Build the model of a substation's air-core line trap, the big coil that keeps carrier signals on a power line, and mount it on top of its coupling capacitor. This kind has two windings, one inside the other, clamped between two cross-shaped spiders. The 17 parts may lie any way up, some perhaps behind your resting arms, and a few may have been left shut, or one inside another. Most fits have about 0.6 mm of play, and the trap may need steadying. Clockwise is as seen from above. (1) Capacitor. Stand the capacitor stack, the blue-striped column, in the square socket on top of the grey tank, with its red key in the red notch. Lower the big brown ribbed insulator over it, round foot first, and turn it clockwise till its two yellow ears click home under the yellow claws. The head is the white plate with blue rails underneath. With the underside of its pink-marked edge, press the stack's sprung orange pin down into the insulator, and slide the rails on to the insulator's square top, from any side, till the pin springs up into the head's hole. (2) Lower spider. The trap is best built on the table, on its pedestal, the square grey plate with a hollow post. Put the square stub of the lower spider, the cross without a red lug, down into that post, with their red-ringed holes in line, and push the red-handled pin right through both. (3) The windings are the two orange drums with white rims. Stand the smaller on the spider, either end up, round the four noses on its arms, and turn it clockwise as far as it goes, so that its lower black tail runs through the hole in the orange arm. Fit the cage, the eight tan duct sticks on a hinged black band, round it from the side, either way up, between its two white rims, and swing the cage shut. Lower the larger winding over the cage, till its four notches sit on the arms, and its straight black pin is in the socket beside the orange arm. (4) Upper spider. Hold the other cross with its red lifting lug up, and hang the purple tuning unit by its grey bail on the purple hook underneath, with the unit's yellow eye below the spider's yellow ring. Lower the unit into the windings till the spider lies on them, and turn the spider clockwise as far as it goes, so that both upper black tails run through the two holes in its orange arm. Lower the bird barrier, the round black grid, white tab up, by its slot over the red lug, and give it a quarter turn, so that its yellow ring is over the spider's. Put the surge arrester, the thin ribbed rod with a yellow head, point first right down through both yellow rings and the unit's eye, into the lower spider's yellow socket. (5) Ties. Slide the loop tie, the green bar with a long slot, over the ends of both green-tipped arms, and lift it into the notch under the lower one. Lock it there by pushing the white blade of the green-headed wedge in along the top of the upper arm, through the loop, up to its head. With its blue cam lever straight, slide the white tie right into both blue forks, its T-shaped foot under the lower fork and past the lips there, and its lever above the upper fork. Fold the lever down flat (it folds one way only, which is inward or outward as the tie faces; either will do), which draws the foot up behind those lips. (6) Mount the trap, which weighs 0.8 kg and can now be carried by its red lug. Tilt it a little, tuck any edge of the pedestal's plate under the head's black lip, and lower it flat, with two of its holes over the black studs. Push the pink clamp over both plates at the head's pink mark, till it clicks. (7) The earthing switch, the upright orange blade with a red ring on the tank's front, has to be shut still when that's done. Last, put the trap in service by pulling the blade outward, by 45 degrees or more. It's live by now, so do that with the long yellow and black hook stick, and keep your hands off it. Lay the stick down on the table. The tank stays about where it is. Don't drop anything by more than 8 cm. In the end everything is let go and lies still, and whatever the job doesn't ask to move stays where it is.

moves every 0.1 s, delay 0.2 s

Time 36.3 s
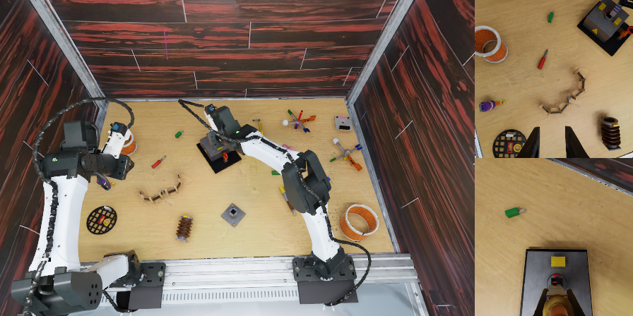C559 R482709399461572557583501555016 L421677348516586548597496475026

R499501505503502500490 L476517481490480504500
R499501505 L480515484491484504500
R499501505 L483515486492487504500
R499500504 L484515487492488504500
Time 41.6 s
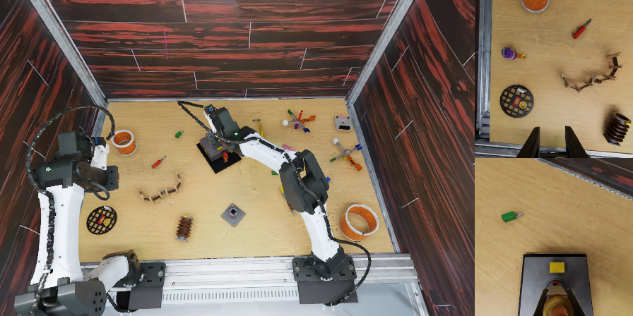C559 R481709401462570560584500554016 L410681337495593536599501511026

R502511497
R502512497
R502512496
R502512496
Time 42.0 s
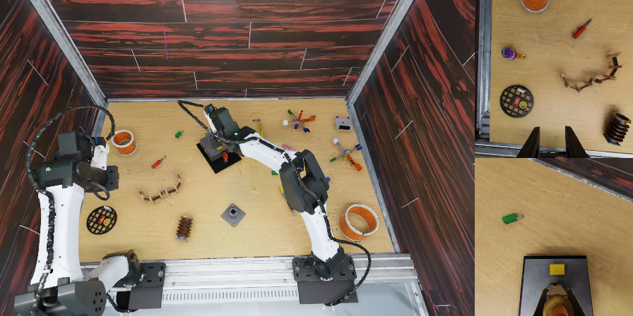C559 R481709401461569561584500554016 L410681337495593536599501511026

R502512496
R502513496497499499490
R502512496
R502512496
R502512496
R502512496
R502512496497499499490
R502511497
R501508498
R501504499
R502504499
R502504499
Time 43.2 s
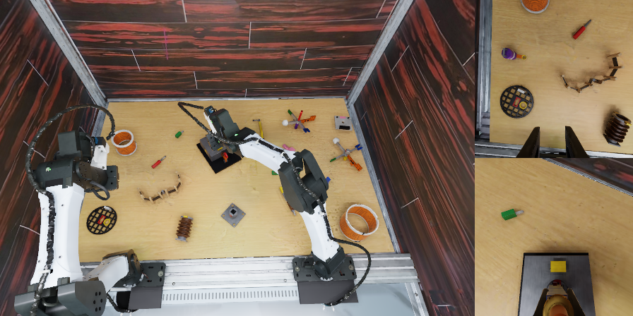C559 R481711401461570559584501554016 L410681337495593537599501511026

R502504499
R502504499
R502504499
R502504499
R502504499
R502504499
R502504499
R502504499
R505514493496500497490
R507524488492500494490
R510533482489500491490
R512540477486500489490
R512538478486500489490
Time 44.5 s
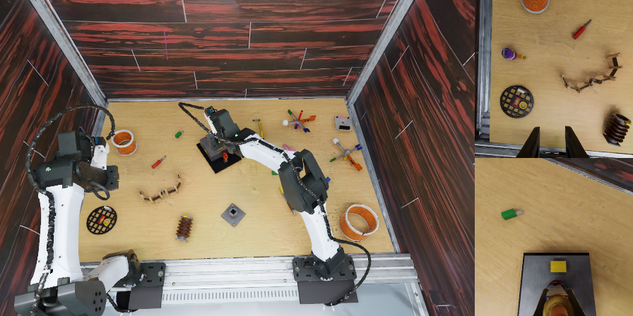C559 R481712401461571559584501554016 L410681337495593537599501511026

R517534483488501489490
R523533488489502489490
R519535482488501489490
R516537477487500489490
R516537476486500489490
R519537480487501488490
R521536482488502488490
R523535484488502488490
R524535485488502488490
R522536483488502488490
R520536481488501488490
R519536480487501488490
R519536480487501488490
R519536480488501488490
R519536480488501488490
R519536480488501488490
R519536480487501488490
R519536480487501488490
R520536480488501488490
R519536480488501488490
R517531484490501490490
R514526489492502492490
R511521492494501494490
R507516495496501496490
R504510498499501498490
R500504501501501500490
R504514496498501498490
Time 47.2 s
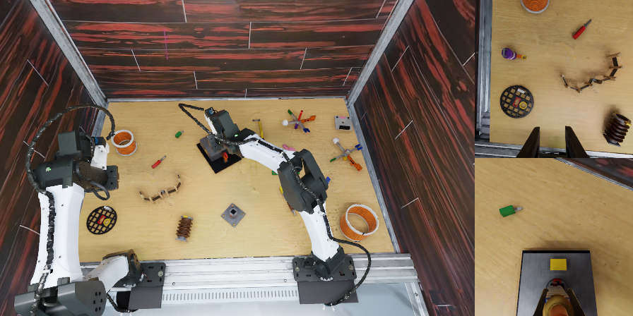C559 R481713400461571559584501554016 L410681337495593537599501511026

R507522492495500495490
R509528490493500494490
R509529490492500494490
R510533487491500493490
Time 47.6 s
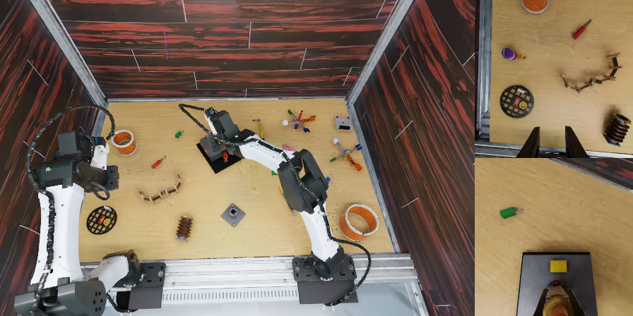C559 R481713401461570559584501554016 L410681337495593537599501511026

R511536486490500492490
R513539485489500491490
R513542483488500491490
R514544482488500490490
R515547481487500489490
R516549480486500489490
R516550479486500489490
R516551479486500489490
R516550479486500489490
R516550479486500489490
R516550479486500489490
R516551479486500489490
R516550479486500489490
R517550479486500489490
R516550479486500489490
R518551476484501487490
R519551473483502486490
R514550472483501488490
R510548470484500489490
R508545473485500490490
R508542477487500491490
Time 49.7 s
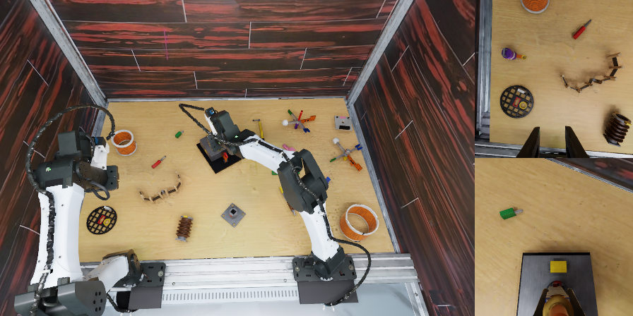C559 R481713401461570560584502554016 L410681337495593537599501511026

R511540482488501491490
R514539487489501490490
R518540489489501489490
R522542489489501488490
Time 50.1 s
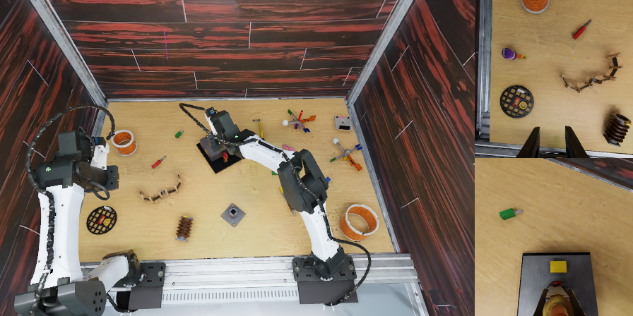C559 R481713401461570560585502553016 L410681337495593537599501511026

R522545485487500487490
R524547483486500486490
R524548482486499486490
R522548481486500486490
R519548480486500487490
R516548479486500488490
R514549477486500488490
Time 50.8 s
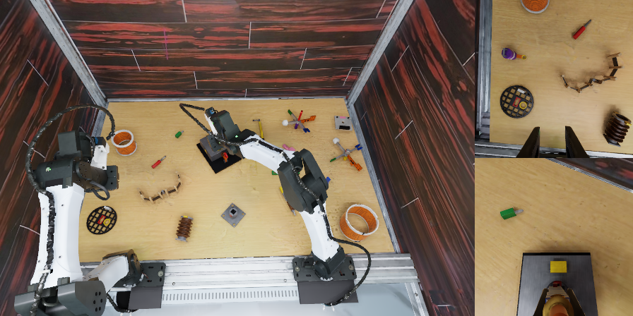C559 R481713401460570559584502554016 L410681337495593537599501511026

R514549478486500488490
R514548478486500488490
R514549478486500488490
R514548478486500488490
R514548478487500488490
R514548478486500488490
R514549478486500488490
R514549478486500488490
R514548478487500488490
R513554474484499487490
R512559469482499487490
R513561466481500486490
R515564464479500485490
R516564464479500485490
R516564464479500485490
R516563465480500485490
R516563466480499485490
R515563465480499485490
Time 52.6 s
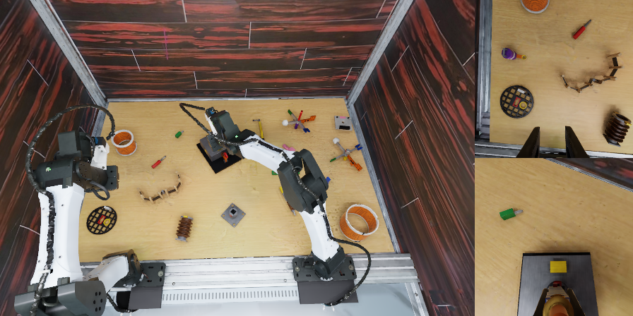C559 R481713401460570560585503553016 L410681337495593537599501511026

R515563465480499485490
R516563465480499485490
R516563466480499485490
R516563466480499485490
R516563465480499485490
R516563465480499485490
R516563466480499485490
R516563465480499485490
R500500500500500500490
hold
R501504498
R498504496
R498502496
R498500496
R497500495
R496500494500499499490
R497500494
R499500495501499498490
R500500496
R500500496
R501499496502499498490
R501499496502499497490
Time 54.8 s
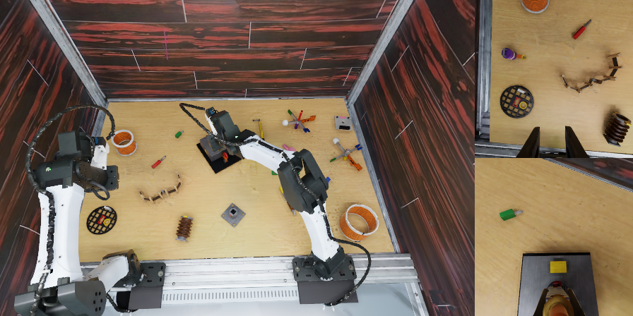C559 R481713401460570560585503553016 L410681337495593537599501511026

R501499496502500497490
R501500496501500497490
R501499496501500497490
R501500496
